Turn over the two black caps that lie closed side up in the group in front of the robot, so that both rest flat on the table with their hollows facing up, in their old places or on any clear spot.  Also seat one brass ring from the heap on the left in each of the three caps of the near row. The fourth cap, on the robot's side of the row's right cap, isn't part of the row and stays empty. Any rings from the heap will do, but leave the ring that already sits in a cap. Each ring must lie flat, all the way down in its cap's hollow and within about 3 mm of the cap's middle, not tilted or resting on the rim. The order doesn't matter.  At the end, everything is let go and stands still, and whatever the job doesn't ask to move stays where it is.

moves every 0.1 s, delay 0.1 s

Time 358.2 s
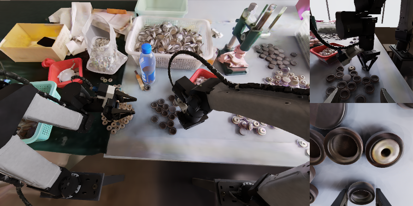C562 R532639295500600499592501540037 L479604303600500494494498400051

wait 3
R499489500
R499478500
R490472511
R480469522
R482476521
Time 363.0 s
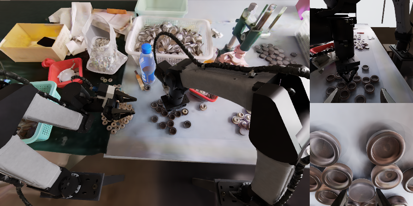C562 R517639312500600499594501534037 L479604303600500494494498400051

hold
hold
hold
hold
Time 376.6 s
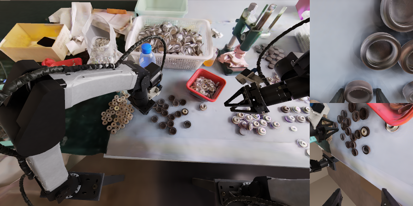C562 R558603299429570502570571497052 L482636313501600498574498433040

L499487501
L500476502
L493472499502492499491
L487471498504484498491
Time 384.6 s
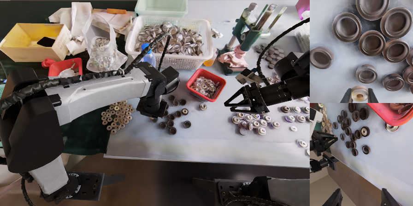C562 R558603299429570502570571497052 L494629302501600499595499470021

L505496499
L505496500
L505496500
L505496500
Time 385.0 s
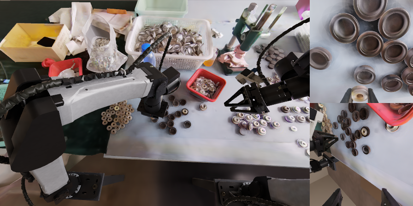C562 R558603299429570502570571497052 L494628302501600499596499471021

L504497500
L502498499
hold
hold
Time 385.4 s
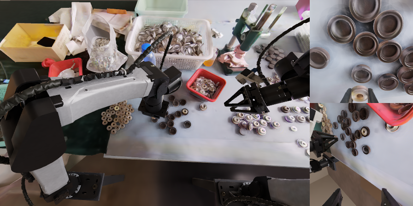C562 R558603299429570502570571497052 L495628302501600499596499471021

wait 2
L501505500
L502509499
L502511499
L502512499
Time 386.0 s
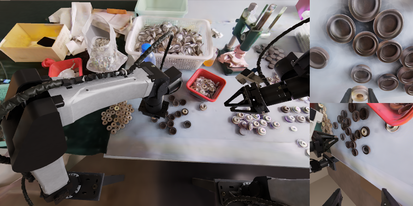C562 R558603299429570502570571497052 L496628302501600499596499470021

L500513499
L499514499
L499515499
L499514499
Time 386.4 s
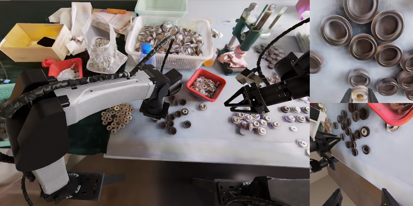C562 R558603299429570502570571497052 L496631302501600499596499470021

L499511499
L499508499
L499506499
L498505499
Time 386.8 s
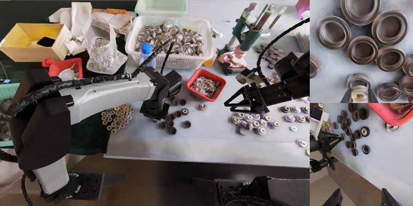C562 R558603299429570502570571497052 L496632302501600499596498471021

L498506498
L498506498
L498504498
L499502500
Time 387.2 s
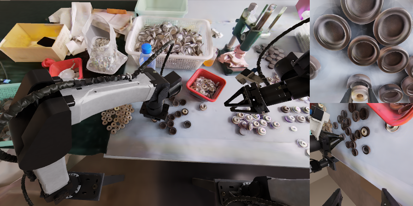C562 R558603299429570502570571497052 L496633302501600499596499471021

hold
hold
L500500500500500500514
L500500500499500500511
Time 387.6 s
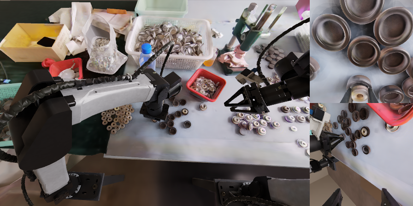C562 R558603299429570502570571497052 L496634302501600499596499471024

L499500500499500500507
hold
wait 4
L500488500
L500477500
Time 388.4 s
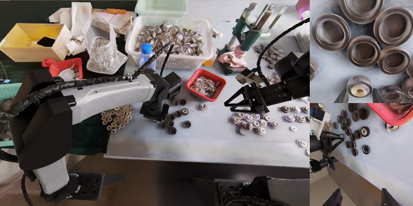C562 R558603299429570502570571497052 L495634301501600498596499471032

L486475500
L471478499
L457481497
L465481500
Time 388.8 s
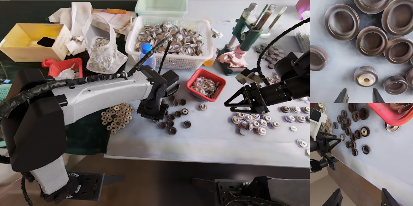C562 R558603299429570502570571497052 L489630300499600496596500471032

L468484502503502498500
L466489501503503498500
L460492499503502498500
L468490504504501497500
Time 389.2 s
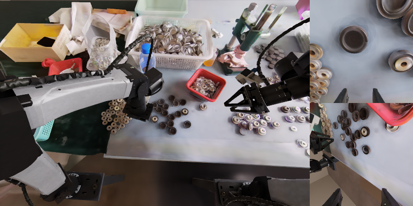C562 R558603299429570502570571497052 L476629299498600494596500472032

L476491506505502496500
L482494506505503496500
L481497504504503497500
L483496505505502497500
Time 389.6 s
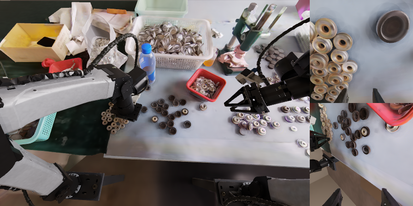C562 R558603299429570502570571497052 L468629299499600494596500471032

L487494505505502497500
L490493505505502497500
L492493506505501497500
L492494505505501498500
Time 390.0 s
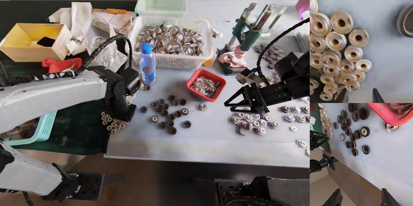C562 R558603299429570502570571497052 L464630299499600495596499470032

L492494505504501498500
L491494505504501498500
L493494505505501498500
L496493504505501498500
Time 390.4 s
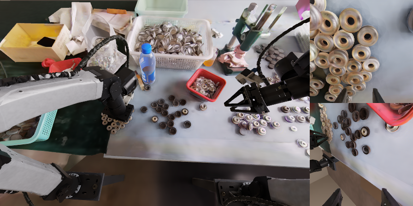C562 R558603299429570502570571497052 L461630299499600494596499470032

L499493504505501498500
L500492506505500498500
L500493505504500498500
L499493505504500498500
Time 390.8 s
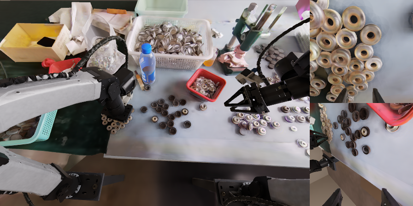C562 R558603299429570502570571497052 L461630299500600495595499470032

L499494504504500499500
L499496503
L499499502
hold
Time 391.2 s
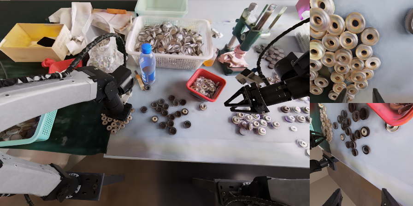C562 R558603299429570502570571497052 L461628300502600498595498470032

hold
hold
hold
L499506500
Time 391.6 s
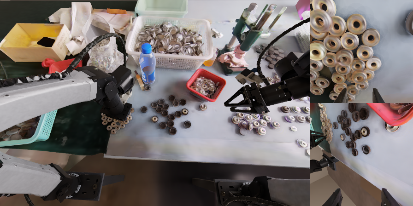C562 R558603299429570502570571497052 L461628300501600499595498470032

L499510500
L499512501
L499511502
L500511502
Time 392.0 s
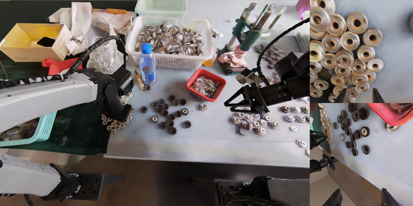C562 R558603299429570502570571497052 L461630300501600499595498470032

L500513501
L500515500
L500515500
L500511500
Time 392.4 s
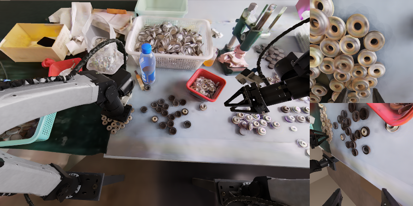C562 R558603299429570502570571497052 L461632301502600500595498470032

L500508501
L500506500
L499506500
L499506499
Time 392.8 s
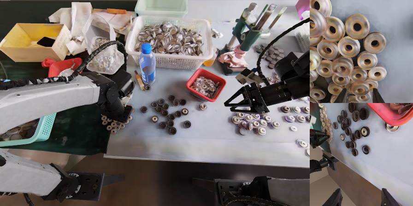C562 R558603299429570502570571497052 L461633301502600500595498470032

L499506499
L499505499
L500503499
hold
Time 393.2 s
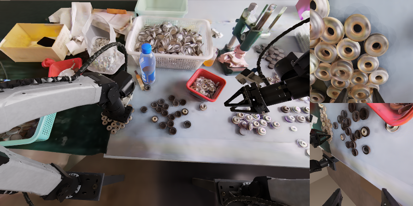C562 R558603299429570502570571497052 L461634301501600499595499470032

hold
hold
L500500500500500499483
L500500500500500499483
L500500500499500500490
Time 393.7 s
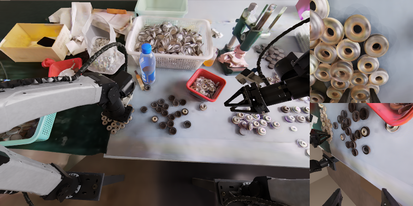C562 R558603299429570502570571497052 L460634301501600499595499470021

L500500499499500500494
L500500499499500500494
L500500499499500500495
L500500499499500500505
hold
L500489499
L500478500
L515475499
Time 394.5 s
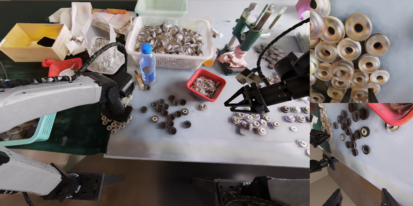C562 R558603299429570502570571497052 L460633300500600497595499470021

L531476498
L542480494
L532489492
L530492492
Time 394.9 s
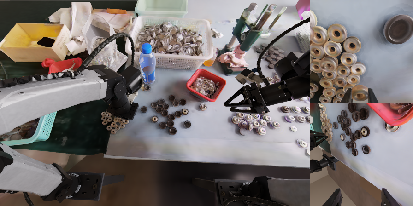C562 R558603299429570502570571497052 L471628300501600499594499467021

L533492493500497500500
L542490495501497499500
L534491495
L533494494501497500500
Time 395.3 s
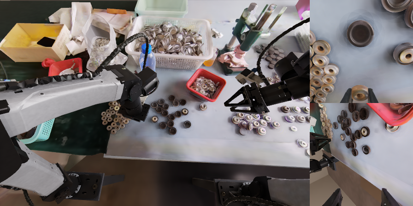C562 R558603299429570502570571497052 L481627298501600499594498467021

L535496493500496500500
L541497495500496500500
L533497493
L527497494
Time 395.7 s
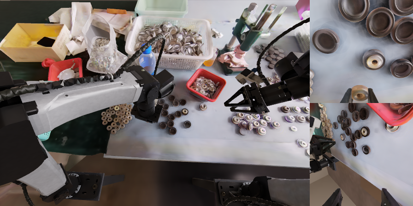C562 R558603299429570502570571497052 L492627297501600498595498468021

L522497494
L523497496
L522498494
L518497494
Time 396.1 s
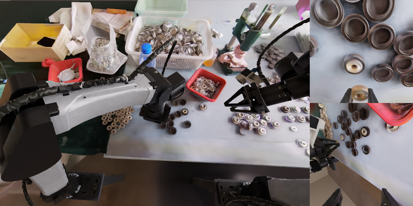C562 R558603299429570502570571497052 L498628296501600498595499469021

L515497495
L513497496
L513497496
L514497496
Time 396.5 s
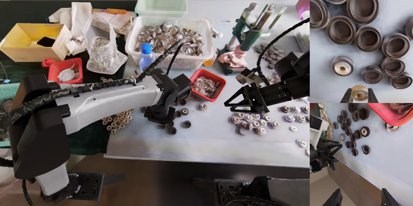C562 R558603299429570502570571497052 L501628296501600498595499470021

L514496495
L511496496
L508496496
L505496497
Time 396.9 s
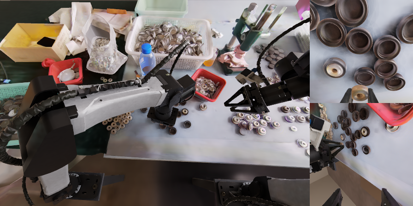C562 R558603299429570502570571497052 L503629296501600498595499470021

L505496497
L505496497
L505496497
L505496497
L503498498
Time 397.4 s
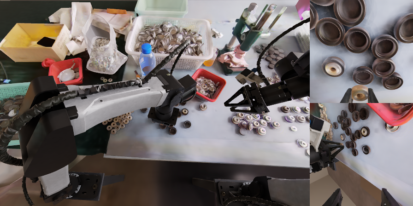C562 R558603299429570502570571497052 L504628295501600498595499470021

L501499499
hold
hold
L500504499
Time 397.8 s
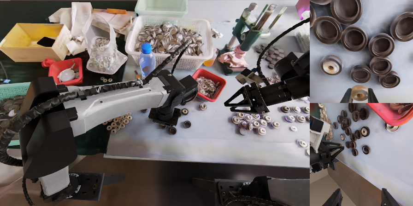C562 R558603299429570502570571497052 L505628295501600499596499471021

L500508499
L500511499
L500513498
L499515498
L500515499
L500515499
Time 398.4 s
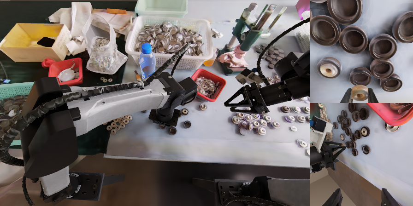C562 R558603299429570502570571497052 L505630294501600498596499471021

L500514500
L500511499
L500508499
L500506499
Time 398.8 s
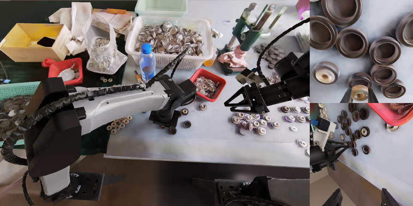C562 R558603299429570502570571497052 L505632295501600499596499471021

L499506499
L499506499
L499505498
L499505498
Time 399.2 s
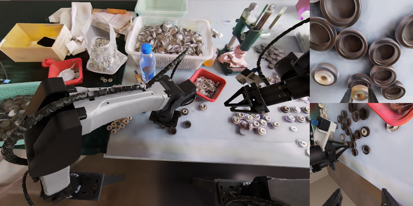C562 R558603299429570502570571497052 L505633295501600499596499471021

L499503499
hold
hold
hold
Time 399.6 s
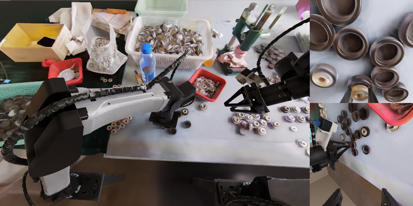C562 R558603299429570502570571497052 L505634294501600499596499471021

L499500500500501500514
L499500500500501500511
L500499500500500500507
hold
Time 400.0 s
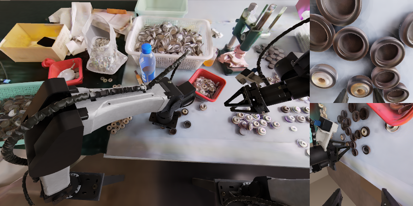C562 R558603299429570502570571497052 L504634294501600499596499471032

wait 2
L500499501
hold
L500488500
L500477501
L486476505500496500500
L472478510501491499500
L464482510500489499500
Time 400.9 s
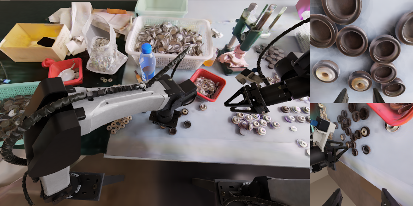C562 R558603299429570502570571497052 L503631294500600498596499472032

L458482514501486499500
L460484515502485498500
L464487512502487499500
L463489513502486498500
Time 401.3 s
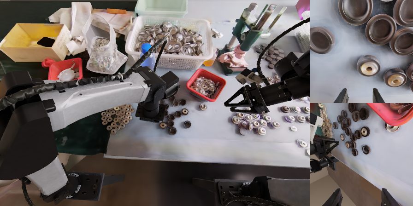C562 R558603299429570502570571497052 L489628298499600497599500486032

L463490515503486498500
L464491514503487498500
L464493516503486498500
L465495515503487498500
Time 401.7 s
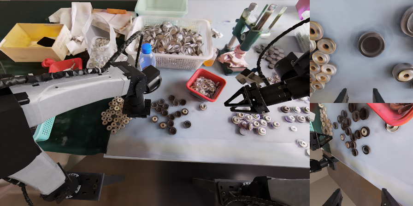C562 R558603299429570502570571497052 L477628302499600496600501499032

L466496514503487498500
L477495511503491498500
L483494510504493498500
L485495509504494498500
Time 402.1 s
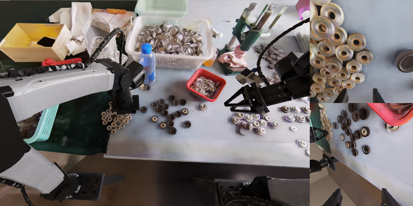C562 R558603299429570502570571497052 L468629306500600496599501510032

L483496508504494498500
L483495508503494498500
L487494508504495498500
L490494507503496498500
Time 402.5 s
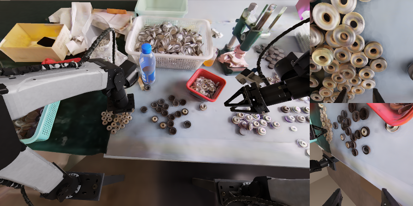C562 R558603299429570502570571497052 L463630307500600497599500517032

L490494505503496499500
L490494505503497499500
L489494505503497499500
L491493505503497499500
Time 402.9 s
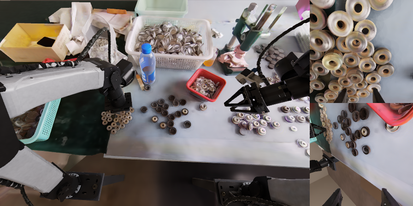C562 R558603299429570502570571497052 L460630308500600496598500520032

L494493504503498499500
L497493503503499499500
L497493503503499499500
L497493503503499499500
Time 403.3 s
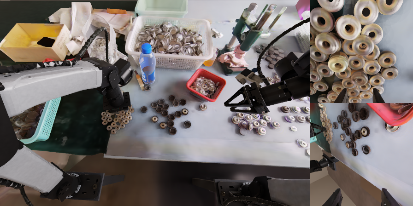C562 R558603299429570502570571497052 L460630308500600497598500521032

L497493503503499499500
L498494502503500499500
L499496501
L499499501
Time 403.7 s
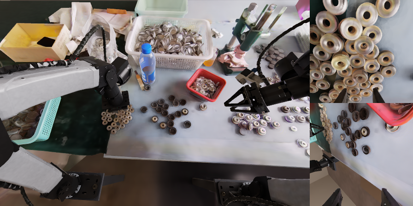C562 R558603299429570502570571497052 L459628309502600499598498522032

hold
hold
hold
hold
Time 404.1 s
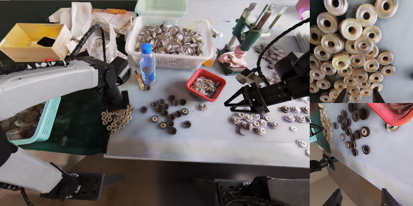C562 R558603299429570502570571497052 L459628309502600499598498521032

L499506501
L499510501
L499512501
L499512501
L499513502
